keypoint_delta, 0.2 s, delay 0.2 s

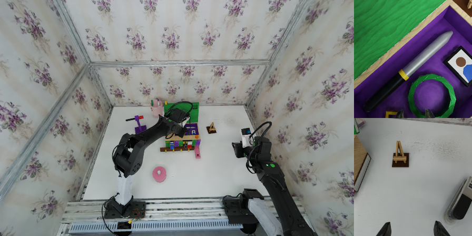R 336 704 403, -12 59 80, 99 0 16, 49. L 33 773 535, 32 85 43, 80 0 -60, 23. Camera 884, 0 77 64, 100 0 0

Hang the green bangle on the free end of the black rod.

R500500500496500499504500501 L508513510503500496496500501
